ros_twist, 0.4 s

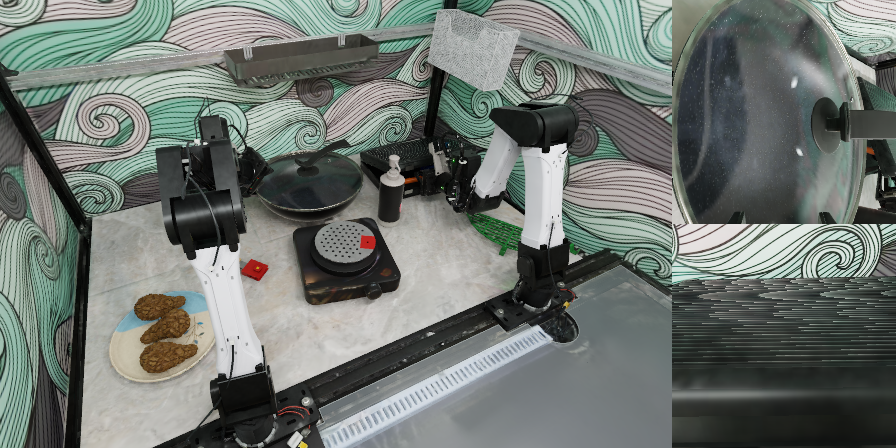R 454 -340 68, 96 -5 -26, -6 -100 -1, 40. L 500 121 162, 52 -63 -58, -2 -69 73, 33. Camera -291 292 665, 70 -32 -64, -42 -91 -1

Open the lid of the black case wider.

right_twist: {linear: {x: 0.000, y: 0.000, z: 0.000}, angular: {x: 0.00, y: 0.00, z: 0.00}}
right_gripper: {position: 0.040}
left_twist: {linear: {x: 0.031, y: -0.039, z: 0.012}, angular: {x: -0.12, y: 0.03, z: -0.07}}
left_gripper: {position: 0.024}
